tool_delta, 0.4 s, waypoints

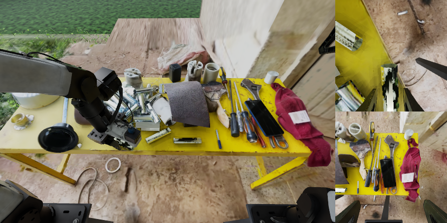R 359 164 285, 0 88 47, 100 0 0, 92. L -149 446 222, 29 95 -15, -45 -1 -89, 39. Camera 463, 0 79 61, 100 0 0

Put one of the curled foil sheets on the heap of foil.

R500500500 L502501501500501500498
